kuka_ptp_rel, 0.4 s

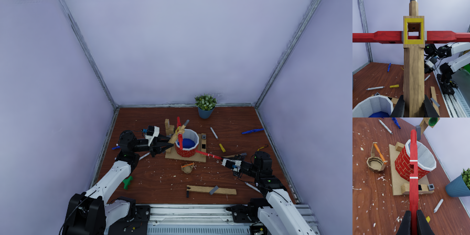R joints 3 41 19 -11 -45 -60, 222 -175 152, 55 73 -41, 79 -30 54, 11. L joints -12 67 35 38 74 -10, 236 93 305, 7 -100 4, -100 -7 6, 24. Camera -104 50 895, 64 3 -77, 1 -100 -3

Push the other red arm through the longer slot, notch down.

R: PTP_REL {A1 5.58, A2 -0.97, A3 -3.54, A4 16.44, A5 5.09, A6 3.29}
R: GRIP(0.0)
L: GRIP(0.0)
